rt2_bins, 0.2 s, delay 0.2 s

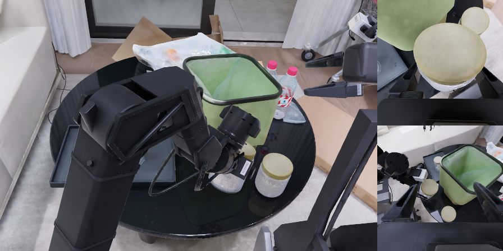R 364 -81 403, 30 86 -41, 94 -34 -1, 101. L 319 49 186, 56 -36 -74, -55 -84 -1, 86. Camera -130 191 719, 73 -5 -68, -1 -100 6

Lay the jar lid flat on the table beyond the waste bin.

0 123 134 126 129 129 147 0 127 125 144 130 132 99 96
